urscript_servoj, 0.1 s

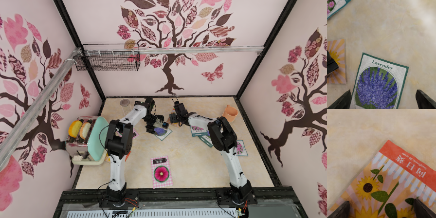R joints 31 134 97 -11 12 13, 527 -32 19, 65 15 -74, 23 -97 0, 86. L joints -18 120 97 -59 30 102, 382 93 79, -4 -50 -87, -86 47 -22, 85. Camera -129 73 881, 65 -1 -76, -2 -100 -1
servoj([0.5353, 2.3443, 1.6888, -0.1928, 0.2029, 0.2290]) # right
rq_move(22) # right
servoj([-0.3154, 2.0944, 1.6923, -1.0265, 0.5201, 1.7745]) # left
rq_move(23) # left

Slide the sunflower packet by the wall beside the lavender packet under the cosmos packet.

servoj([0.4687, 2.2789, 1.5537, -0.1616, 0.0010, -0.0071]) # right
rq_move(25) # right
servoj([-0.3138, 2.1140, 1.6802, -1.0399, 0.5485, 1.7753]) # left
rq_move(25) # left
